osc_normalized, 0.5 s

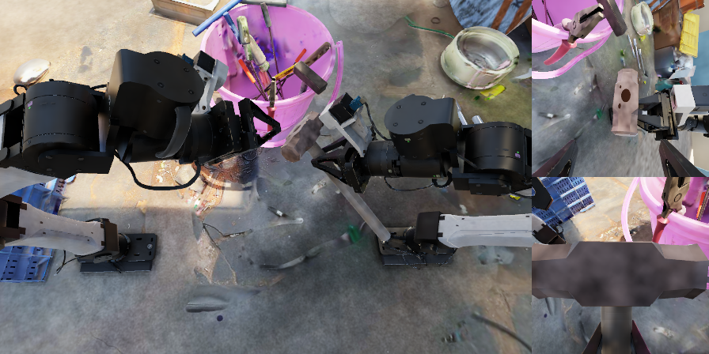R 118 -100 301, 30 73 -62, 82 -53 -23, 21. L 124 15 383, 34 -74 -58, -13 -65 75, 75. Camera -88 8 745, 36 -1 -93, -2 -100 0

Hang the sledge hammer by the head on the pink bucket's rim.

[-0.034, -0.051, -0.075, -0.079, 0.040, 0.023, 1.00, 0.002, 0.003, -0.003, -0.003, -0.001, 0.004, -0.59]
